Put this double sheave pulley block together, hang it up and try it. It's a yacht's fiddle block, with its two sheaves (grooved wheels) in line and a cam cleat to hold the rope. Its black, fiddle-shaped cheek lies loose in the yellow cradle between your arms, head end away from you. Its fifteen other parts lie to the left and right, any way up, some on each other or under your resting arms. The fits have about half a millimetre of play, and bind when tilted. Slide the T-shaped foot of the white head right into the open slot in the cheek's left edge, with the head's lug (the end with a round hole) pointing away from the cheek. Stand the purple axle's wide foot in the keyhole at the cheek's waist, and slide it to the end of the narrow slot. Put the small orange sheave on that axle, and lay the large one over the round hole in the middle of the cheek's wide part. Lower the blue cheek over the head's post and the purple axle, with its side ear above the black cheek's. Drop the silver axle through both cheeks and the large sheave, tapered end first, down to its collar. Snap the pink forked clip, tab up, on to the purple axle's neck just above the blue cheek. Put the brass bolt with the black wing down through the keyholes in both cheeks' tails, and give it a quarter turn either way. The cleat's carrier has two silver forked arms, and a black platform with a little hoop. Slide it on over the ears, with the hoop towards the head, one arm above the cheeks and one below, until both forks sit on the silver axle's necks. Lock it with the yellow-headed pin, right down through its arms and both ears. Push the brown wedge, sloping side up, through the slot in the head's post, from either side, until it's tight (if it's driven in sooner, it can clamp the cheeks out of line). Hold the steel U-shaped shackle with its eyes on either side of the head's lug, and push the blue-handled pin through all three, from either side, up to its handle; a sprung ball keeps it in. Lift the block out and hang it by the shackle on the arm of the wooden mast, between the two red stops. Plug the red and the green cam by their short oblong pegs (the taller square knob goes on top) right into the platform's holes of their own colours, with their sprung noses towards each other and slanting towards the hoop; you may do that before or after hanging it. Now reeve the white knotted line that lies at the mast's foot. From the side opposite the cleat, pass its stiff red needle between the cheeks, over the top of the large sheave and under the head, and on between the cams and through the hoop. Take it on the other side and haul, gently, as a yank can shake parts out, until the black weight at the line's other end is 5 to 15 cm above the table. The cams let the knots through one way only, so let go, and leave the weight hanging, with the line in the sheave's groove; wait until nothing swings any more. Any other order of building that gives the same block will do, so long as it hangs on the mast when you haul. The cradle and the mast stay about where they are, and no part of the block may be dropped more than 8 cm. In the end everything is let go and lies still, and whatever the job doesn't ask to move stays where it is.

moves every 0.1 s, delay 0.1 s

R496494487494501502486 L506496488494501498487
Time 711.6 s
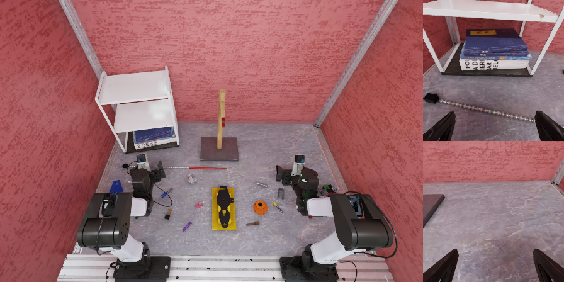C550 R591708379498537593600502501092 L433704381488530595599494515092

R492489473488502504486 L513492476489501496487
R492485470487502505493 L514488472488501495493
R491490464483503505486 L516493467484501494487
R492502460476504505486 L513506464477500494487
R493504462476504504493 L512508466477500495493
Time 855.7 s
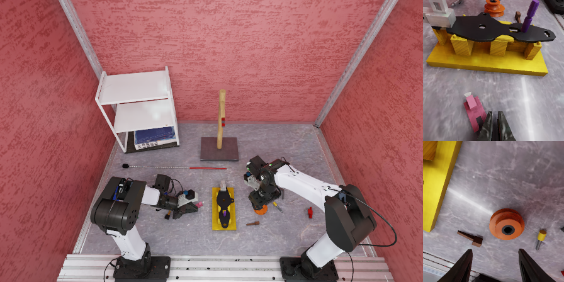C550 R554715335498600493585505552056 L487727335586552499503492400007

R506499516507504499500 L510469501509506486500
R505499515507503499500 L511469500508506487500
R504499515507502499500 L511469499506506487500
R503499514507502499500 L511470499506506487500
R503499514507501499500 L511472498504505487500
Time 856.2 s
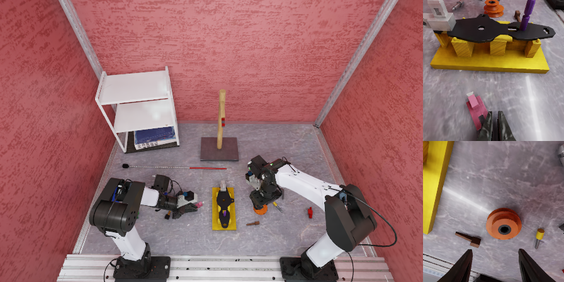C550 R555715336498600494587505550056 L487726336586551501502498400007

R503499513507501499500 L510476496502505488500
R503498509505501499500 L509481496500504489500
R501498505503500499500 L507485496499504491500
R500498503 L506489497499503493500
L504492498499502495500
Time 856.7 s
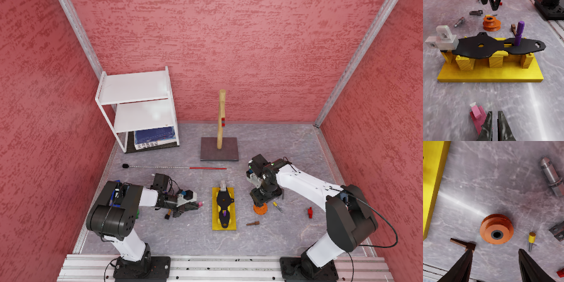C550 R556715339500600499587500549056 L489721335590544499499501400007

L502496498499501497500
hold
hold
hold
hold
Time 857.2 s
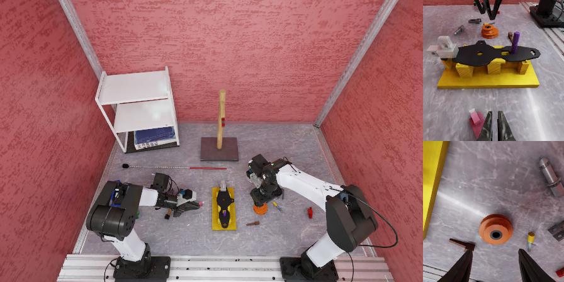C550 R556715339500600500587500549056 L489719335591541498498501400007

hold
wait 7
R502509498
R503516497
R503517497
R503520496
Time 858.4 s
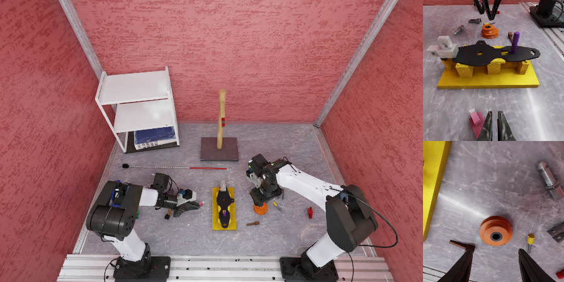C550 R556716339500600500587500549056 L489719335591541498498501400007

R502520498
R502519498
R502519497
R502518497
R503518497
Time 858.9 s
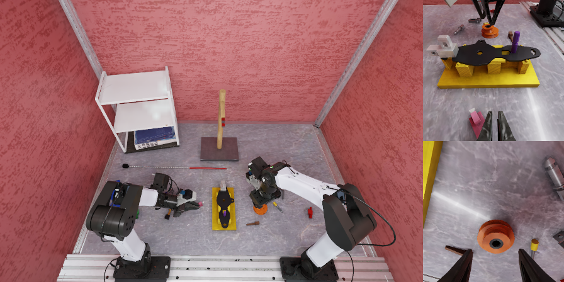C550 R556719340499600501587500549056 L489719335591541498498501400007

R503519497
R503519497
R503519496
R503516496
R503513496
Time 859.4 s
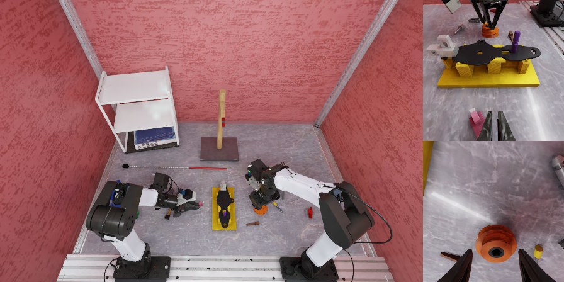C550 R556723339499600501587500549056 L489719335591541498498501400007

R502510497
R503510496
R503509496
R502505497
hold
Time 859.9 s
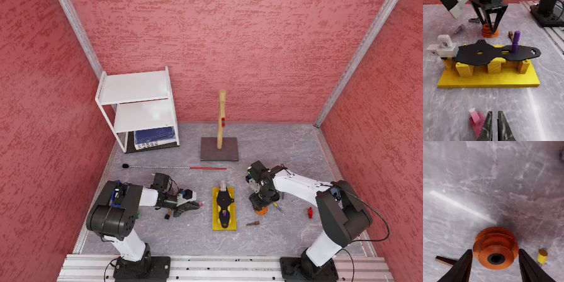C550 R556725339500600500587500549056 L489719335591541498498501400007

hold
hold
R500500500500500501474
R500500500500500501474
R501500499500500500485
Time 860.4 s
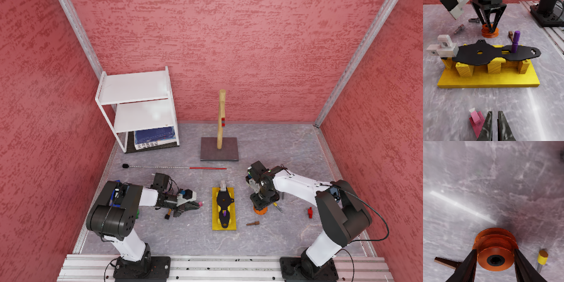C550 R557726339500600500588500548039 L489719335591541498498501400007

R500500500500500500491
R501500500500500500491
R500500500500500500491
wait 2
R500500500
hold
R500486499
R499471499500499500490
R493461497500492500490
R487454498502486501490
R482462495501480501490
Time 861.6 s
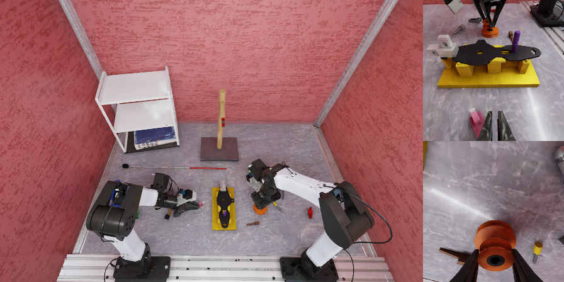C550 R556718339499600500585500552039 L489719335591541498498501400007

R480473489500476500490
R480481488499474499490
R479483490500473499490
R478483492500473500490
R477483493500472500490
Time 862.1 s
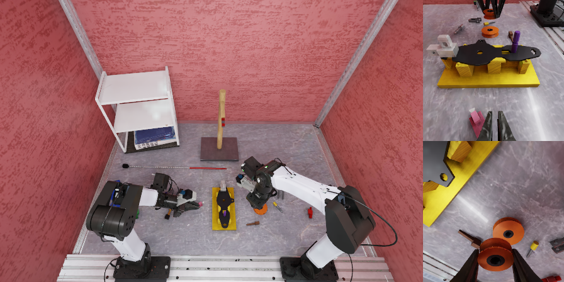C550 R549713336499600500568500574039 L489719335591541498498501400007

R478485492500472500490
R477487492500472499490
R477487491500472499490
R477486492500472499490
R477486492500472499490
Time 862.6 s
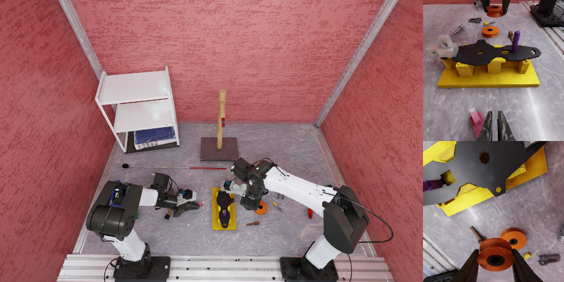C550 R539708333499600501535500594039 L489719335591541498498501400007

R477486492500472499490
R477486491500472499490
R478486491500472499490
R478486491500472499490
R477486491500472499490
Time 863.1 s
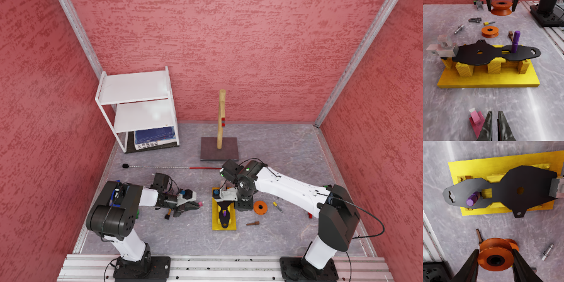C550 R530704331498600501502499600039 L489719335591541498498501400007

R477486490499472499490
R477486489499472498490
R479487489499473498490
R480488489499475498490
R488491491499482498490
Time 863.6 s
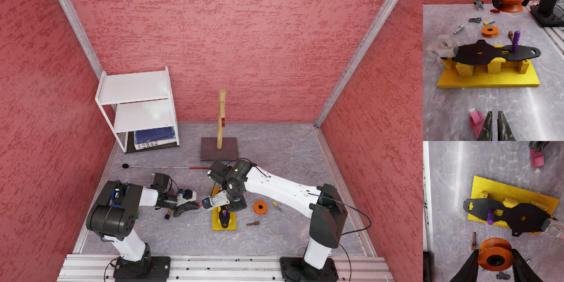C550 R520701328498600501469498595039 L489719335591541498498501400007

R490494492499485499490
R491496492499486499490
R491497494499489499490
R492500495500492499490
R496502496500495499490
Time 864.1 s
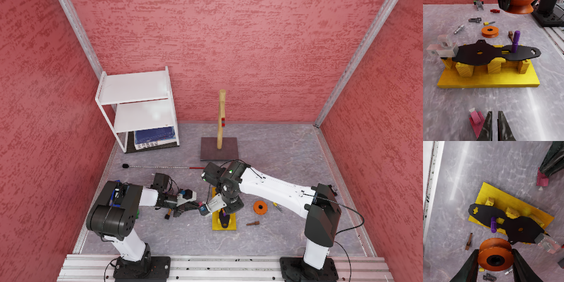C550 R517701327499600501455499589039 L489719335591541498498501400007

R496504496500497500490
R497507497
R497509497
R497509497
R496506497
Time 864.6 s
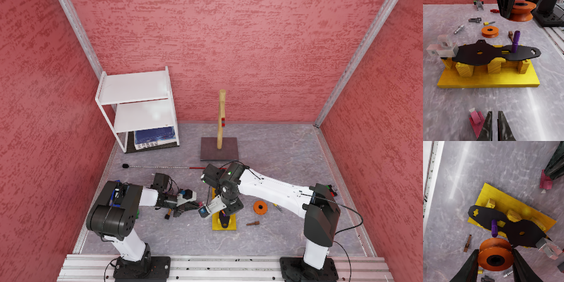C550 R517703327499600501454499589039 L489719335591541498498501400007

R496504497
R496502497
R497502497
R498502496
R498502496
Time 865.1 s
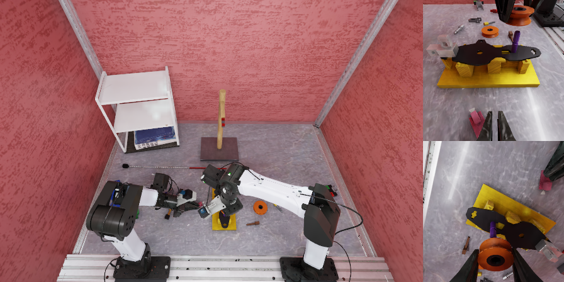C550 R517704327498600501453498588039 L489719335591541498498501400007

R498501497
R499501498
hold
hold
hold
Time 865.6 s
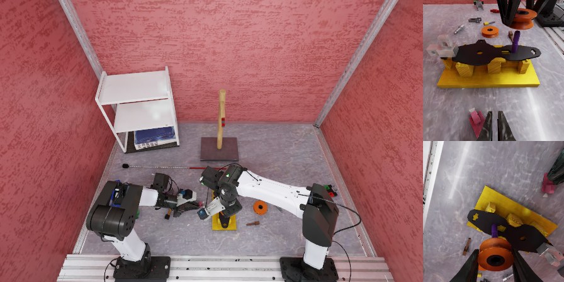C550 R516705326499600500452499588039 L489719335591541498498501400007

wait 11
R501502501
R502505502499500500490
R502507502
R502510501498501500490
R502510500
R502510500
R502510499
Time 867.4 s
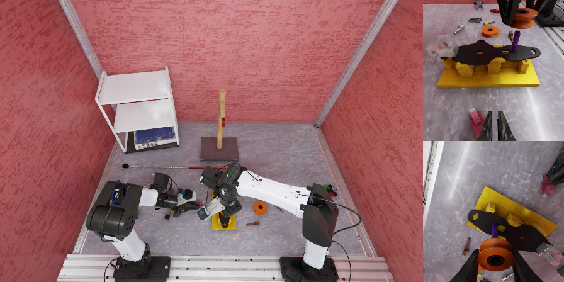C550 R516704326499600501452499588039 L489719335591541498498501400007

R502511499
R502512499
R501510499
R500509500
R501509500
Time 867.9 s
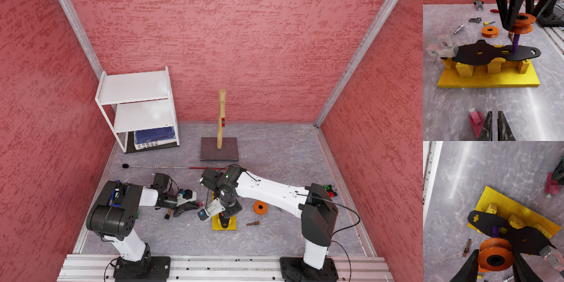C550 R516706326499600500452500588039 L489719335591541498498501400007

R501510499
R501511499
R501509500
R501507500
R500505500
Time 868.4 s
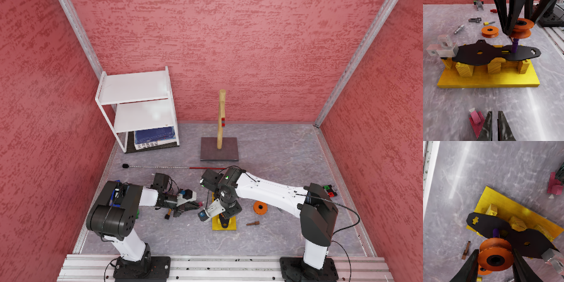C550 R517708326499600500452500588039 L489719335591541498498501400007

R501505500
R501505500
R501505500
R501504500
R501503500
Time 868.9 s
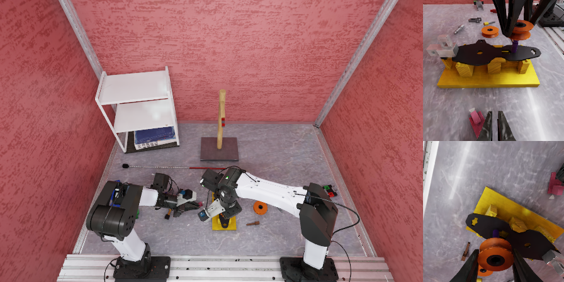C550 R517709326499600499453500588039 L489719335591541498498501400007

hold
hold
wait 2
R499504499
R499509498500499500490
R498512498
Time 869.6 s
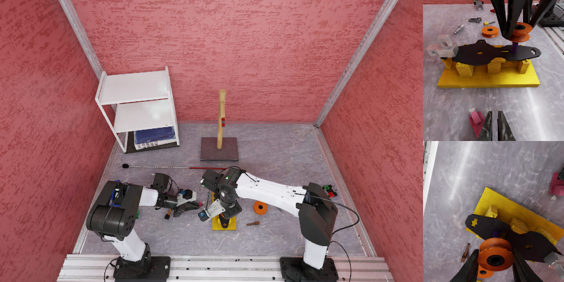C550 R517710326499600499453500588039 L489719335591541498498501400007

R498513498
R498509499
R499508499
R499508499
R499509499
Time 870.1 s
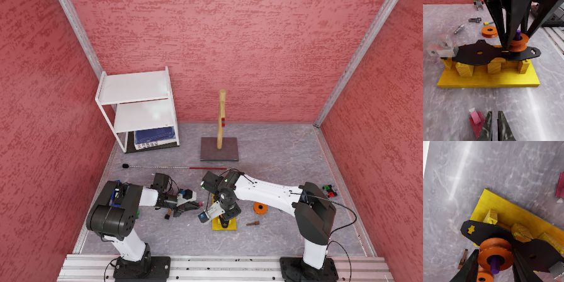C550 R516714326498600499453500588039 L489719335591541498498501400007

R499507499
R500506499
R500504499
R500504499
R500503499
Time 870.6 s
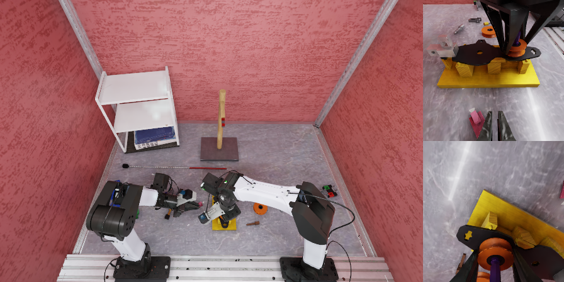C550 R516717326498600499453500588039 L489719335591541498498501400007

R500502499
hold
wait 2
R500500499500500499490 L492496509500492500500
R500499499500500498490 L483491518500485500500
R500499499500501498514 L475487525501479500500
